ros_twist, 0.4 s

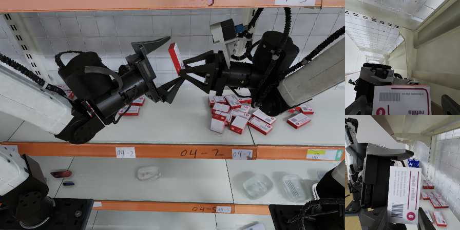R 246 -11 235, 5 99 11, 100 -5 0, 36. L 245 16 256, 58 -78 23, 10 35 93, 93. Camera -178 -6 473, 74 5 -67, 4 -100 -3

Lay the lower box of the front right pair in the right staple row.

right_twist: {linear: {x: 0.000, y: 0.000, z: 0.000}, angular: {x: 0.00, y: 0.00, z: 0.00}}
right_gripper: {position: 0.022}
left_twist: {linear: {x: -0.001, y: -0.002, z: 0.001}, angular: {x: 0.00, y: 0.00, z: 0.00}}
left_gripper: {position: 0.054}
